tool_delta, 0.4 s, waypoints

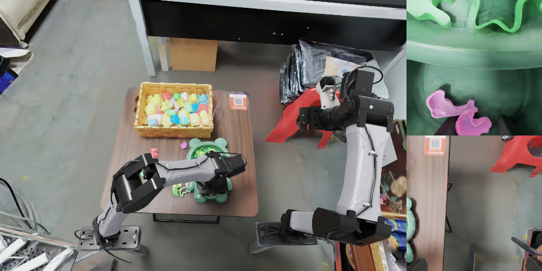R 353 619 410, -1 88 48, 100 1 1, 92. L 53 912 279, 0 100 0, 99 0 11, 41. Camera 933, 2 87 50, 100 -2 0

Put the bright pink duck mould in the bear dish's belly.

R500500500500500500501 L500499482500499500497
